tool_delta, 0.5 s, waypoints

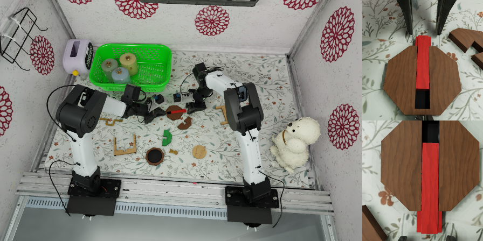R 36 898 546, -44 89 -10, -20 1 98, 34. L -81 897 524, 82 55 16, 20 -1 -98, 4. Camera 912, 0 88 48, 100 0 0

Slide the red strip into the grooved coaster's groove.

R498500499500499499495 L500500500500500500499
